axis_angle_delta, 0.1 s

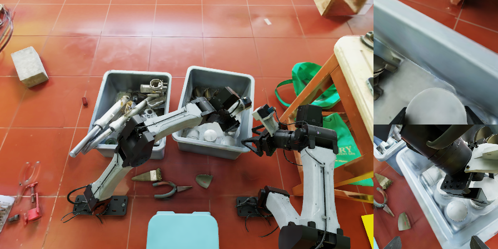R 196 -228 229, 38 67 -64, 73 -64 -24, 71. L 326 -208 106, 25 -59 -77, -92 -38 -1, 55. Camera -121 -12 903, 47 0 -88, 1 -100 1

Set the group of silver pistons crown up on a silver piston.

right position: 0.0 0.0 0.0; gripper: 7.2
left position: -0.3 0.2 0.2; rotation: 0.76 0.63 -0.17 0.9; gripper: 1.4
